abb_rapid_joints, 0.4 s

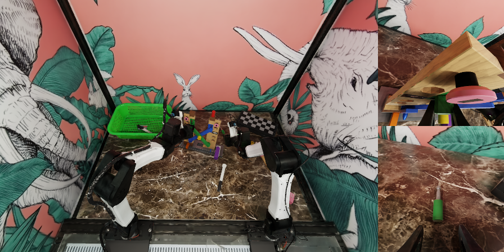R joints 11 123 58 35 -8 -4, 517 -191 32, 82 27 -51, 31 -95 -1, 45. L joints -29 98 60 15 5 -40, 438 40 196, 75 -53 -39, -21 -75 62, 20. Camera -122 54 879, 64 0 -77, 1 -100 1
T_ROB_R: MoveAbsJ [10.8,122.8,58.0,34.7,-8.1,-3.6], vmax, fine, tool0;
T_ROB_R: g_MoveTo 44.6;
T_ROB_L: MoveAbsJ [-29.1,98.1,60.4,15.0,5.0,-39.7], vmax, fine, tool0;
T_ROB_L: g_MoveTo 19.5;

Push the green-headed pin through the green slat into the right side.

T_ROB_R: MoveAbsJ [11.5,123.2,57.6,36.7,-7.4,-3.5], vmax, fine, tool0;
T_ROB_R: g_MoveTo 44.1;
T_ROB_L: MoveAbsJ [-29.4,98.1,60.5,15.1,4.8,-39.7], vmax, fine, tool0;
T_ROB_L: g_MoveTo 0.0;
